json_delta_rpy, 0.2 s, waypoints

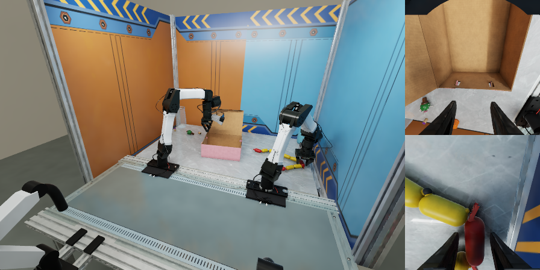R 319 -499 14, 21 1 -98, 8 -100 1, 48. L 288 112 173, 6 -5 -100, -99 -13 -5, 53. Camera -828 -270 634, 86 33 -39, 36 -93 0

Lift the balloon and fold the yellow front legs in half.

{"right": {"position": {"x": -0.5, "y": -1.3, "z": 0.9}, "rotation": {"roll": 0.8, "pitch": 0.0, "yaw": -0.3}, "grip": 0.47}, "left": {"position": {"x": -0.3, "y": -0.2, "z": -0.2}, "rotation": {"roll": 0.0, "pitch": 0.0, "yaw": -0.1}, "grip": 0.55}}
